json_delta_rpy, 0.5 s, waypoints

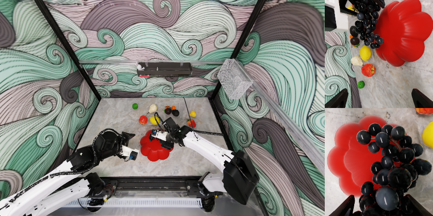R 246 -76 115, 26 35 -90, 95 -27 17, 73. L 202 116 181, 55 -52 -65, -63 25 -73, 93. Camera -58 -62 799, 65 0 -76, 0 -100 0

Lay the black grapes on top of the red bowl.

{"right": {"position": {"x": 5.5, "y": 30.1, "z": -21.6}, "rotation": {"roll": 0.0, "pitch": -0.5, "yaw": 1.1}, "grip": 0.75}, "left": {"position": {"x": -0.1, "y": 0.0, "z": -0.1}, "grip": 1.00}}
